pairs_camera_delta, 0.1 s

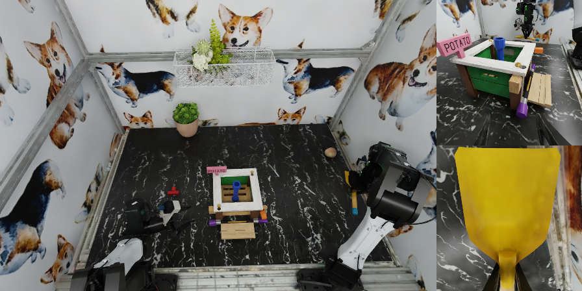R 562 189 929, 1 65 76, 95 24 -21, 15. L -102 244 798, 92 -18 35, 37 71 -60, 51. Camera 891, -1 -64 -76

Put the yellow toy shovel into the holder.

R: position x=-13 y=-2 z=-4 rotation rx=+0.4 ry=-2.0 rz=+1.2 grip=-15 | L: position x=+3 y=-5 z=-3 rotation rx=-2.2 ry=+0.7 rz=-0.6 grip=-5
